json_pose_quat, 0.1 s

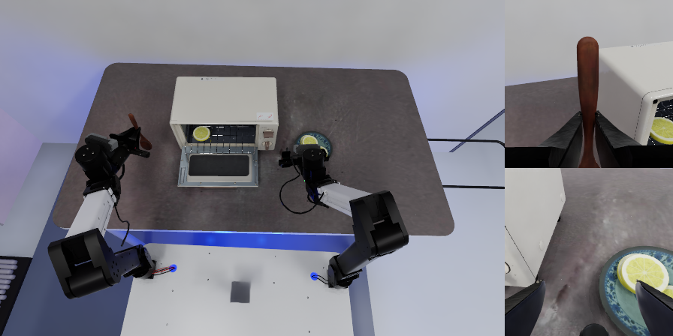R 420 -181 93, 87 16 -46, 16 -99 -5, 76. L 383 348 222, 96 -25 -15, -26 -97 0, 11. Camera -104 -24 945, 46 0 -89, 4 -100 2
{"right": {"position": [0.420, -0.181, 0.093], "rotation": [0.064, -0.852, -0.053, -0.516], "gripper": 0.076}, "left": {"position": [0.383, 0.348, 0.222], "rotation": [0.085, 0.750, -0.096, 0.648], "gripper": 0.011}}

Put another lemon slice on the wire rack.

{"right": {"position": [0.451, -0.227, 0.071], "rotation": [0.083, -0.847, -0.078, -0.520]}, "left": {"rotation": [0.086, 0.750, -0.096, 0.648], "gripper": 0.000}}
